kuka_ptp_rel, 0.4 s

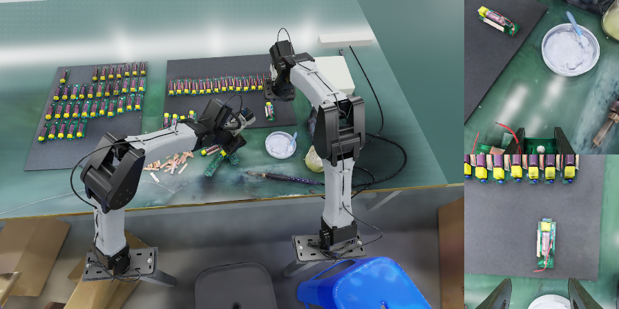R joints 11 126 112 -55 0 11, 503 -207 111, 34 8 -94, 2 -100 -8, 55. L joints -43 116 80 -15 13 11, 351 -75 88, 29 -59 -75, -87 -49 5, 29. Camera -134 -18 870, 48 -3 -87, -8 -100 -1

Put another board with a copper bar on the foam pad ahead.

R: PTP_REL {A1 -0.43, A2 -6.37, A3 -8.11, A4 1.73, A5 -4.76, A6 -0.49}
R: GRIP(57.9)
L: PTP_REL {A1 4.21, A2 3.54, A3 5.75, A4 -2.52, A5 -0.86, A6 -1.53}
L: GRIP(18.0)
